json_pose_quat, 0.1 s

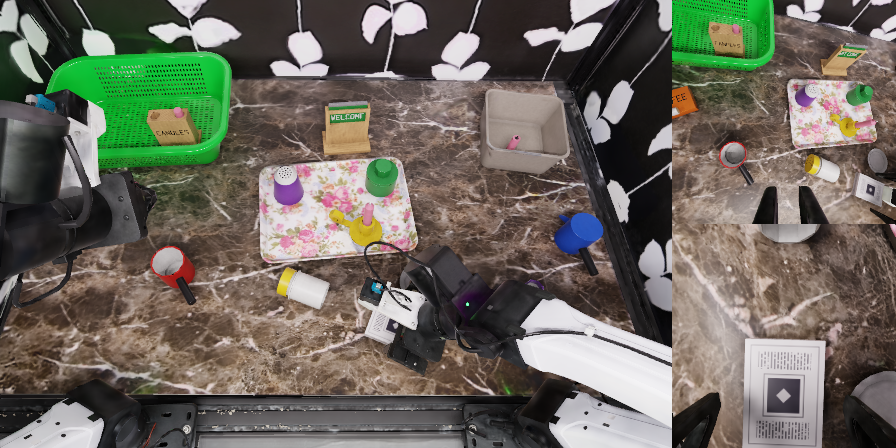R 156 -114 43, 15 39 -91, 93 -37 -1, 88. L 238 219 307, 64 -16 -75, 4 -97 24, 16. Camera -3 -2 719, 45 -1 -89, 0 -100 1
{"right": {"position": [0.156, -0.114, 0.043], "rotation": [0.123, -0.810, -0.546, -0.175], "gripper": 0.088}, "left": {"position": [0.238, 0.219, 0.307], "rotation": [0.107, 0.934, 0.061, 0.336], "gripper": 0.016}}

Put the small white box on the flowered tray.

{"right": {"position": [0.157, -0.113, 0.038], "rotation": [0.121, -0.809, -0.547, -0.177], "gripper": 0.089}, "left": {"rotation": [0.107, 0.933, 0.061, 0.337]}}
